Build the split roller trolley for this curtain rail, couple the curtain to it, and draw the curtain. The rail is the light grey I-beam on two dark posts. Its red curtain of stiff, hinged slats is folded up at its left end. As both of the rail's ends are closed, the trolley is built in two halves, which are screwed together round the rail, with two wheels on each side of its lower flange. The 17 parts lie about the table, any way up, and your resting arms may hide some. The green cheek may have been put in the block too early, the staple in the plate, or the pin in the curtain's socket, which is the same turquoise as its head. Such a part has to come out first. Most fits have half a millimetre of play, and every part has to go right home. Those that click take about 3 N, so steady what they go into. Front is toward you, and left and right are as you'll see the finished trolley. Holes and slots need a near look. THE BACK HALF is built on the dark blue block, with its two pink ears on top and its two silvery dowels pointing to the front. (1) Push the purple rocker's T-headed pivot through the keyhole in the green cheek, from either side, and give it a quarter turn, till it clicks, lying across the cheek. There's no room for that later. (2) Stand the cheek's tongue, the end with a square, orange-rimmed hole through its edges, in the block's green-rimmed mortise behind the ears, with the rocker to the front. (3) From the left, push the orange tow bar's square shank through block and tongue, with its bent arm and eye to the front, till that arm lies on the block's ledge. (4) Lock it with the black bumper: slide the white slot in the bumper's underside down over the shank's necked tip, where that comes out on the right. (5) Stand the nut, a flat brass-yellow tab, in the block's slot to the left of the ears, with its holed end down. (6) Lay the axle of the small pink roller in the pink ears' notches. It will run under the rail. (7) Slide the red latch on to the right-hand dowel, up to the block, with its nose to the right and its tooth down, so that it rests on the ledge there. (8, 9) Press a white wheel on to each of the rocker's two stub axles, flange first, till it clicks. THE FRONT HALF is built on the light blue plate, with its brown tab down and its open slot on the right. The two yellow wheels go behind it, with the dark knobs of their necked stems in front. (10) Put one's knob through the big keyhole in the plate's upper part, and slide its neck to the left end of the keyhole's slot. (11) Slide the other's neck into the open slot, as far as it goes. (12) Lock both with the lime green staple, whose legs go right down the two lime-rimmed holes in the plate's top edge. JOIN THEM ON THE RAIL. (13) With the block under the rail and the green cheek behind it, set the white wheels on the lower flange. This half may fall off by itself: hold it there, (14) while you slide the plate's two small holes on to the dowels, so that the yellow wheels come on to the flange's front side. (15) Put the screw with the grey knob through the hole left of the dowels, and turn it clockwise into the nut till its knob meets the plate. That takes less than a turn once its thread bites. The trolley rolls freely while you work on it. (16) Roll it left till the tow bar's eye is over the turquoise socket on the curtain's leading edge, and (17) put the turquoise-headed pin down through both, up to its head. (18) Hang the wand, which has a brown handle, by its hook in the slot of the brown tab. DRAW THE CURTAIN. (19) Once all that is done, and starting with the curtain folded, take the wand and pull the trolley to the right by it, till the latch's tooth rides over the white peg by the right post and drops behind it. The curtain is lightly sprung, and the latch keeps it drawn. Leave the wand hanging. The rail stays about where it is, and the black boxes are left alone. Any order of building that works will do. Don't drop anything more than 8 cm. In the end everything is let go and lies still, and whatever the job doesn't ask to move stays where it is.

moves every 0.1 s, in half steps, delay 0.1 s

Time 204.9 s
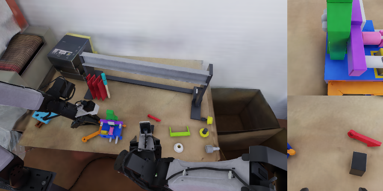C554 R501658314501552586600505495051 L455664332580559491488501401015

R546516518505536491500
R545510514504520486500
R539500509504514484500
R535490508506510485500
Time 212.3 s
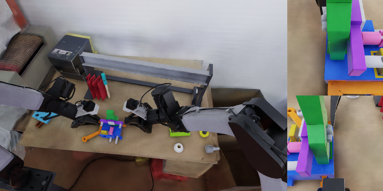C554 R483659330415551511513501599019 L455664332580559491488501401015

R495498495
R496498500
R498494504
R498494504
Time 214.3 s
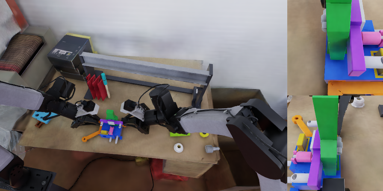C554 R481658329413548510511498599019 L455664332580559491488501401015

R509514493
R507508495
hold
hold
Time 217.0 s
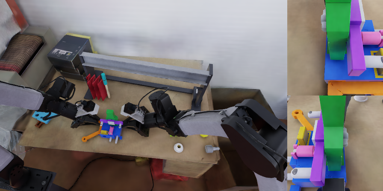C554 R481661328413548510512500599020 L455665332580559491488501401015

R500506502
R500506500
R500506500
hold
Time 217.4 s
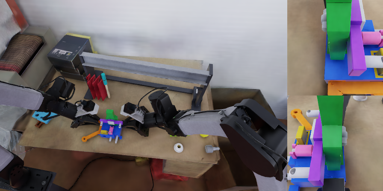C554 R481662329413549510512500599020 L455665332580560492489501401015

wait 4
R500502502
R500502504
R500502504
hold
R502502500
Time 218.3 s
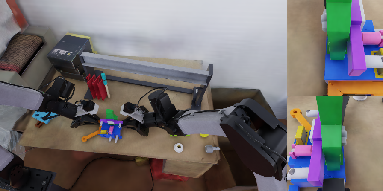C554 R481662329413549510512500599020 L455665332580559492489501401015

R502502498
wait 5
R502508502500498502490
R501514504
R506526501496498500490
R510536499495502495490
R513542496493502491490
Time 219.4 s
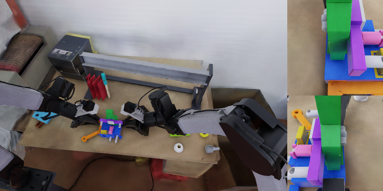C554 R481662329413548508510502599020 L455665332580559492489501401015

R515548492493504489490
R515548494493504489490
R515548494493504489490
R515548492493504489490
R515548494493504489490
R515548492493504489490
R515548494493504489490
R515548494493504489490
R515548492493504489490
R511540495495502491490
R508534497497502496490
R504528497
R502522498500502498490
R500518500
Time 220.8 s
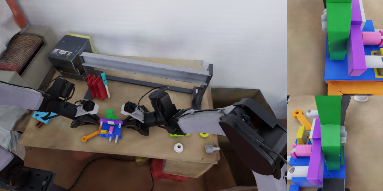C554 R481662329412547508510502599020 L455665332580559492489501401015

R500516500500502500490
R511540493495504491490
R522564485488504482490
R529582479484506480490
R533598474481506475490
R533598474481506475490
R533598474481506475490
R533596474481506475490
R533596474481506475490
R533596474481506473490
R533598474481506473490
R533598474481506475490
R533596474481506475490
R529588475483506478490
R527580479484506480490
R523574481486504482490
R520566482488504484490
R518560486490504487490
R516552488491504489490
R511544489493504491490
R509538491495502493490
R507532495497502496490
R502524496499502496490
R502522498
R502518500500502498490
R520556486490504485490
R538592472479508473490
R549620464474508465490
R558646455467510458490
R558644455469510460490
R558642455469510460490
R558642455469510460490
R558642455469510460490
R558642455469510460490
R558642455469510460490
R558642455469510460490
R558642455469510460490
R553628460470508464490
R547614465474508467490
R544602471475508471490
R539590475477506473490
R537578480481506477490
R532568486482506480490
R532568486482506480490
R532568486482506480490
R532568486482506480490
R532568486482506480490
R532570486482506480490
R532570486482506480490
R532568486482506480490
R532568486482506480490
R532564484482504482490
R530558482482502482490
R530554482482502484490
R529546481484500486490
R524526485487500490490
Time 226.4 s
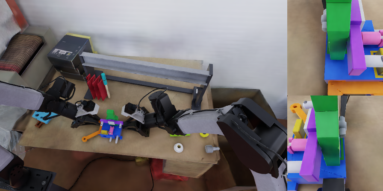C554 R481664329413549507510504599020 L455664332580559491488502401015

R524522485487500490490
R522522483487500490490
R522522483487498490490
R522522483487498490490
R522522483487498490490
R522522483487500492490
R522522483487500492490
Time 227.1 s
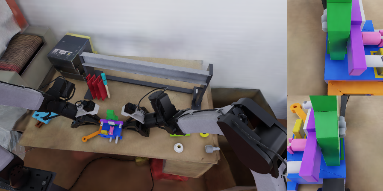C554 R481664328413549506510505599020 L455664332580559491488501401015

R522522483489500493490
R520520484489500493490
R511510493495500495490 L500500500500500502515
R500500500500500500490 L500500500500500502515
R500500500500500500515 L489496495498502502513
R500500502500500500515 L477494489496504503500
R508494499502500500512 L465484494493500505500
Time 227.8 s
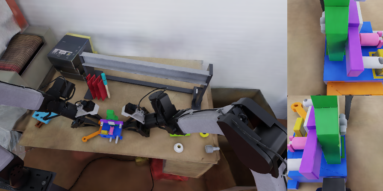C554 R483666327415552504510508599033 L455664331581558490487501401028

R509478505507498505500 L458474499491496505500
R524470503507498505500 L457458505481478508500
R538462501507498505500 L461448507472464511500
R547458498506500503500 L463440507458444513526
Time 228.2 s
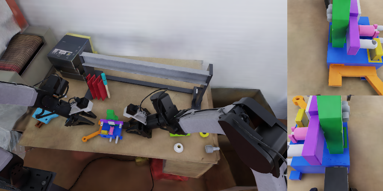C554 R486666327415552504510509599033 L449659333581559493494496400028

R545452497504500502500 L463440509448430516526
R532418486505498505500 L458448513439418519514
R521382476507498505500 L454460514435412522500
R502348468513496510500 L449470518431408524500
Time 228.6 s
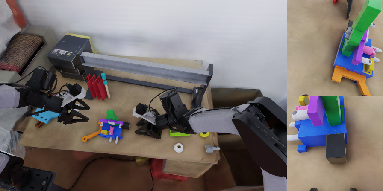C554 R495662323418557502513515598033 L445647334579561506529471409054

R486326470520496515500 L447474524431406522500
R483344478522496517500 L444478527435404522500
R482374480522496517500 L442482529437404522500
R487412492518498514500 L442486529437404522500
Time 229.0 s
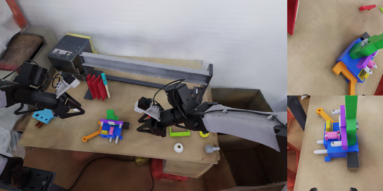C554 R495645319416555503511511599033 L440643336572568515559452435054

R488434502517500512500 L440488531439402521500
R485442506517500512500 L440494531441402521500
R483442508516500514500 L440498529443404521500
R483440510518500514500 L440504531443404521500
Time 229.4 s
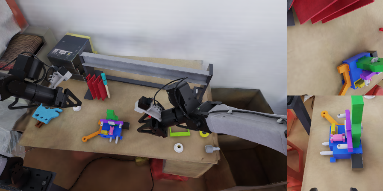C554 R496644318417555502510512599033 L435639341559578521581443485054

R483440510518500514500 L440512531441404521500
R483444510518500514500 L442522529439404523500
R485452510517500512500 L442526525439404523500
R486470512513502510500 L445528523441404523500
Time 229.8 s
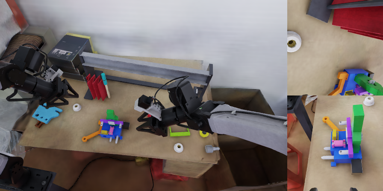C554 R494638318414551504509507599033 L431640345547586518579449534054

R493484511507502505500 L447530522441404523500
R495494509 L449534518440406525500
R497498506 L452536516442406525500
R498498504 L454542512442406525500
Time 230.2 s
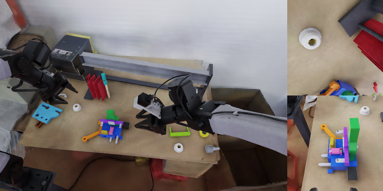C554 R494637319414550506510505599033 L429643349539591511562465570054

L456544511442406525500
L460544511451420524500
L464540512459432523500
L467544504469454522500
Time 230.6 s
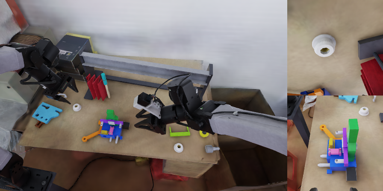C554 R494637319414550507510505599033 L428650353534594500530489595054

L468548498477470521500
L468540494485482520500
L468528494492488519500
L470520496496492518500
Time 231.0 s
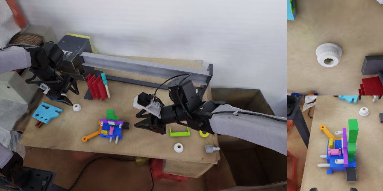C554 R494637320413550507510504599033 L428653353533594497524495597054

L468520496496492518500
R500504498 L468520494496492518500
R500506498 L468520494496492520500
R502506498 L472518495496494518500
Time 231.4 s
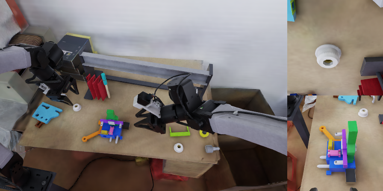C554 R493636320413549507510504599033 L426653353531595497521496598054

R502506498 L478514495496496514500
R502504498 L485512494497498510500
R502504498 L489508493497500506500
R502504498 L495504495
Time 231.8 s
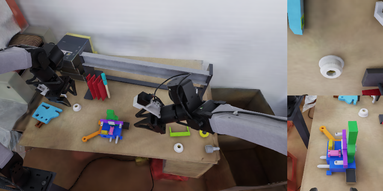C554 R493636320413549507510504599033 L424655353526596497520498598054

R502504500
R502504498
R502504498
R502504498
R502504498
R502504498
R502504498
R502504498
R500504500
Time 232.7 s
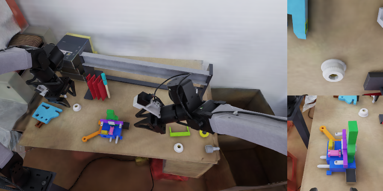C554 R493636320413550507510504599033 L424655352526597496520498598054

R500504500
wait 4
L509520507502500498500
L516542514506498499500
L519554508504498499500
L520556504
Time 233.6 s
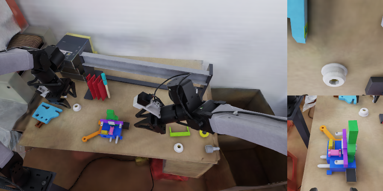C554 R493636319413550507510504599033 L424660352525597495520500598054

L520542502504500499500
L518532502504500499500
L513520506
L511512505
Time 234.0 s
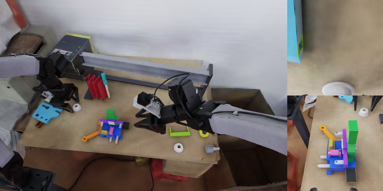C554 R493637319413550507510504599033 L425665351525597494520501598054

L511508505
L512506503
L510506503
L510506501
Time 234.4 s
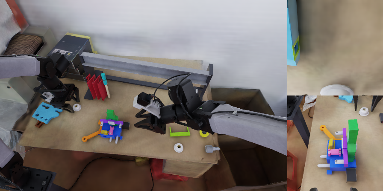C554 R493637319414550506510505599033 L425665351525597494520500598054

L508504503
L506502503
L503500504
hold
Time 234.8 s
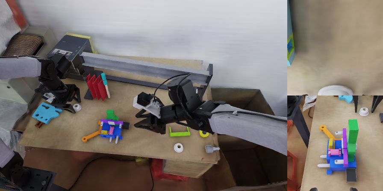C554 R493637319414550506510505599033 L426666352526597496520499598054

hold
hold
L500500498500500502462
L500500498500500502462
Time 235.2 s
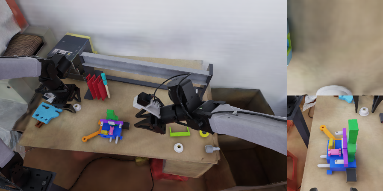C554 R493637319414550506510505599033 L426666352526597496519499598033

L498500498500500500480
L498500498500502500488
L498500498500502500488
L498500498500502500488
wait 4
L499490494498500502490
L497482490496500501490
L495466491496502503490
L493450493498504504490
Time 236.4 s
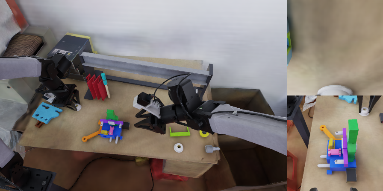C554 R493637319414550506510505599033 L426666351525597494520501598029

L476428517515510510490
L460410547535518512490
L444394562560524521490
L435386567577528528490
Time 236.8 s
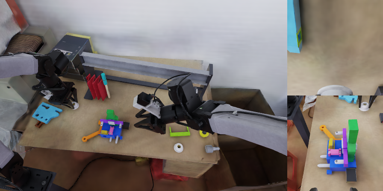C554 R493637319414550506510505599033 L423658353521598502527492596029

L453398541585526533490
L472416517588522535490
L510440485587520533490
L542446469587518527490
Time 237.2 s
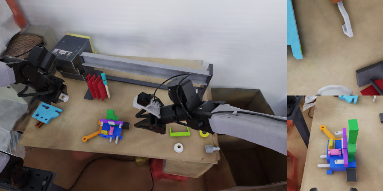C554 R493637319414550506510505599033 L420649347508592538548463579029

L566454456590516519490
L577456449593510514490
L587462444596508510490
L596462443596504504490
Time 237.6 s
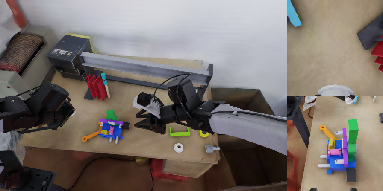C554 R493637319414550506510505599033 L433651332510577562570450551029

L599460448599506500490
L603460448599508498490
L590464459596512506490
L583464464594516510490
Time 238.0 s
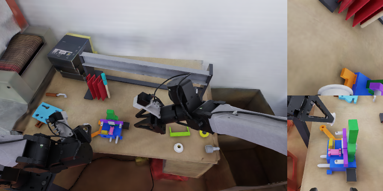C554 R493637319414550506510505599033 L450656317517545588587451509029

L573456483577516497490
L568458490561514493490
L544462503538506487490
L527470509524500487490
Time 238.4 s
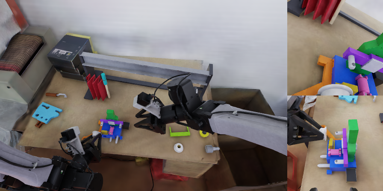C554 R493637319414550506510505599033 L457657315525525594589455489029

L517470510514496486490
L511472509511494489490
L505476507509494491490
L503478508509492493490
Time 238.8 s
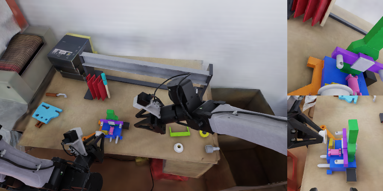C554 R493637319414550506510505599033 L459656315527522594587453486029

L501478508509492493490
L501478508509492493490
L501482506509494493490
L503486504505496493490
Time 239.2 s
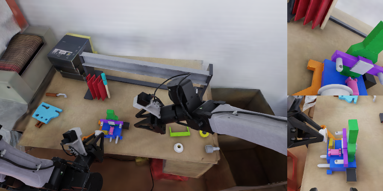C554 R493637319414550506510505599033 L459654316526519595587452486029

L506490503503498494490
L504496502
L504498500
hold
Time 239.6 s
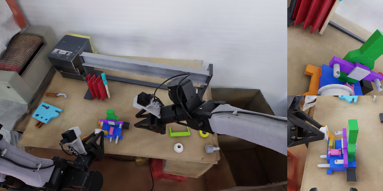C554 R493637319414550506510505599033 L459653316525517595586451486029

hold
hold
R497506508498504486500
R492512517495508471500
R466500530497508455500
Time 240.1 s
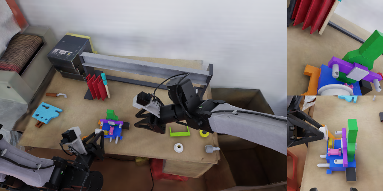C554 R492636321415553507512505599033 L459653316525517595586451486029

R447494534501506444500
R438498529502504452500
R445514517501502462500
R473538505497502471500
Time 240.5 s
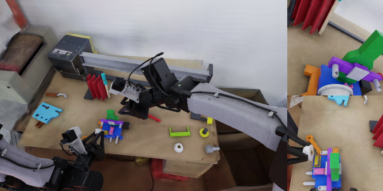C554 R478629329424564511513499599033 L459653316525517595586451486029

R486542502496500481500
R498532498498500488500
R500514498501500492500
hold
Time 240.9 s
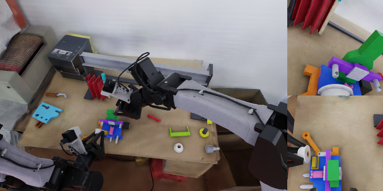C554 R476634329429570509513501599033 L459653316525517595586451486029

hold
hold
hold
hold
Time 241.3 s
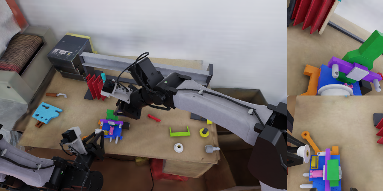C554 R476634329429570509514500599033 L459653316525517595586451486029

hold
hold
hold
hold
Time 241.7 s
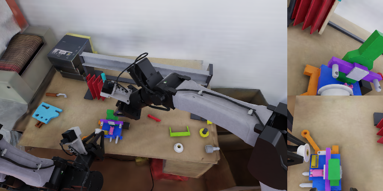C554 R476634329430571510513499599033 L459653316525517595586451486029

hold
R483512504
R469526508502500502500
R463536507
R465540506
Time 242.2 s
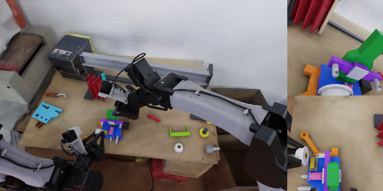C554 R473639328431572508512500599033 L459653316525518595586451486029

R471524508
R472506513503502506500
R478492513503504508500
R484490514503504508500
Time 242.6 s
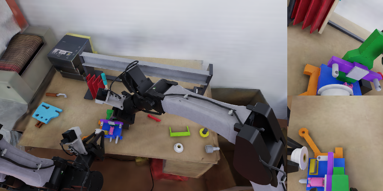C554 R470642329432573508511499599033 L459653316525518595586451486029

R489494509501504506500
R491494509499504506500
R491494509499504506500
R491496509499504506500
